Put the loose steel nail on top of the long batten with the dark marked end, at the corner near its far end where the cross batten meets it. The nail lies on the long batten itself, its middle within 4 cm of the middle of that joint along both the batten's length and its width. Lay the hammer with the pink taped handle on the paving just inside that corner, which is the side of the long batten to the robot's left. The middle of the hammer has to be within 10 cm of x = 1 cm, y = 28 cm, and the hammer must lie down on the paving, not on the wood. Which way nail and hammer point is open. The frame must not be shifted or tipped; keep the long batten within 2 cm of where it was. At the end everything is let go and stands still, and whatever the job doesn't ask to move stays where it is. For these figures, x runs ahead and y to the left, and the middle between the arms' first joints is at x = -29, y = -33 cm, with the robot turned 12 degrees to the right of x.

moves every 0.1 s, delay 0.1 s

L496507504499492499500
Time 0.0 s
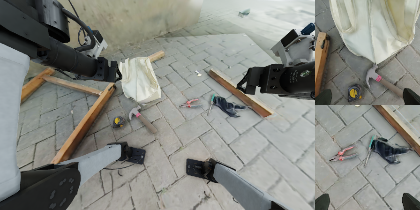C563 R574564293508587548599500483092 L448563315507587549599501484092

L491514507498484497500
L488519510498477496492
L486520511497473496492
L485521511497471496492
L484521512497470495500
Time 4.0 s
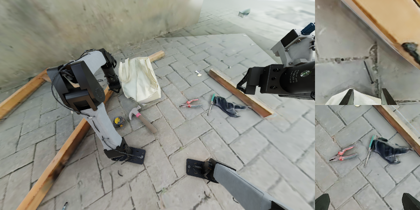C563 R574564293508587548599500483092 L417624343482598491457501590036

L498516498498497499500
L498515498499497499500
L498512497
L498508497
L498506498
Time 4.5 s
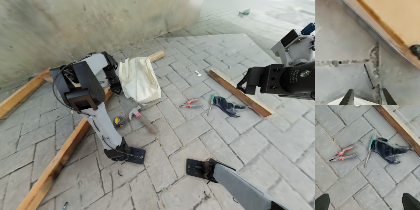C563 R574564293508587548599500483092 L417628342483598490457502590036

L498505499
L498505499
L498505499
L498505499
L498505499
L499504499
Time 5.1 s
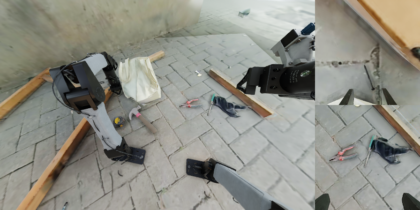C563 R574564293508587548599500483092 L417628342483598490456502590036

L500503499
L500502499
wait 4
L500504500
L500507500499498501500
L500509499499497501500
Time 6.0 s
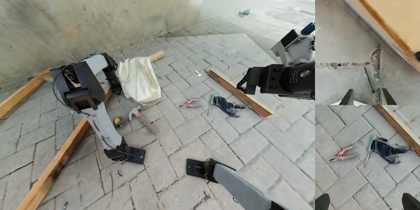C563 R574564293508587548599500483092 L417629342483598489454502589036

L500509498499496501500
L500509498499497501500
L500508499499497502500
L500508499499497502500
L500508499499498502500
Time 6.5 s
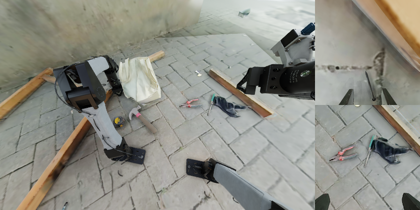C563 R574564293508587548599500483092 L417633342484598488450503587036

L499508499
L500509500
L500509499
L500509499
L500508499
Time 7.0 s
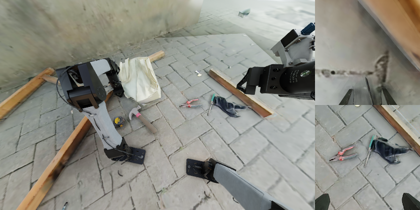C563 R574564293508587548599500483092 L417636342484598488449502586036

L500500500500500500500
hold
L500499500
L500498500
hold
L500502500500500500464
L500505500500500500464
L501504500500500500489
L501504499
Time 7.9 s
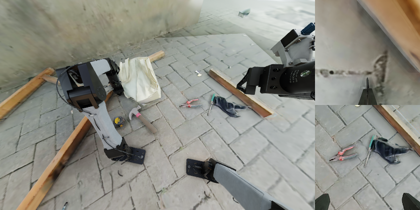C563 R574564293508587548599500483092 L416636342484598488449502586003

L499484498499497500500
L498463498499494500500
L492441501501490500498
L486427511506488502498
L475438509507488502498
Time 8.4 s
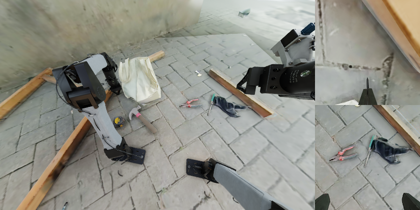C563 R574564293508587548599500483092 L416626339486597481443508582003

L469457505507489502498
L468474500504491501498
L473482498502494501498
L480491501502496501498
L484496502502497501498
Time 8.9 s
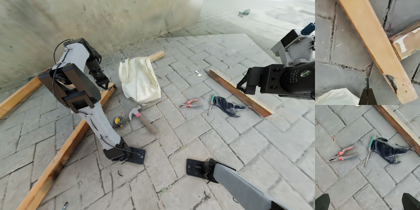C563 R574564293508587548599500483092 L403612338487598483431504573003

L486500501
L487500501502498501498
L489499502
L491499502502499501498
L492500501
